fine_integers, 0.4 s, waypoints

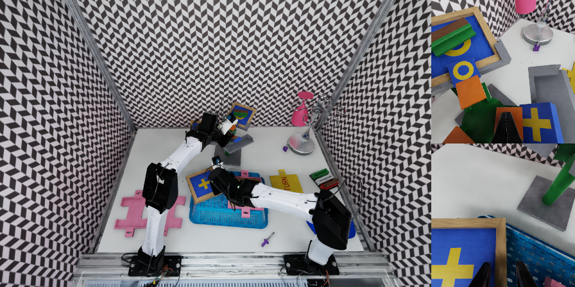R 314 58 150, 71 30 -64, 40 -92 2, 29. L 515 -13 195, 48 -69 -55, -83 -56 -2, 0. Camera -107 58 905, 63 1 -78, -1 -100 -1
31352,5766,14996,-26501,-5653,-12561,2923,51473,-1327,19481,21469,-11522,11756,0

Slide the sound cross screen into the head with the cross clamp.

31541,6107,13998,-26313,-5506,-12601,3046,51190,-1453,18603,21629,-11499,11395,0
